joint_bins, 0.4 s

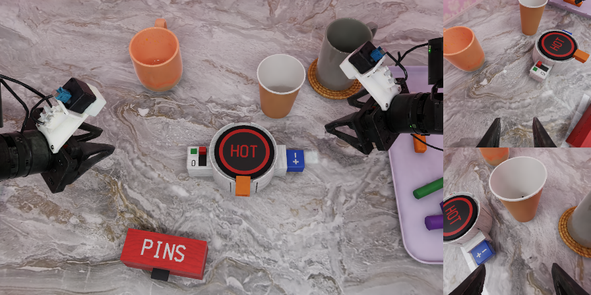R joints 4 95 52 -15 -39 -34, 366 -181 98, 38 65 -66, 78 -61 -15, 71. L joints -1 69 41 -25 37 40, 292 198 147, 47 -61 -64, -80 -59 -3, 34. Camera -5 1 723, 45 2 -89, 1 -100 -2

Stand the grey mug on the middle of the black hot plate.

134 129 145 117 158 159 198 150 100 121 115 120 114 109
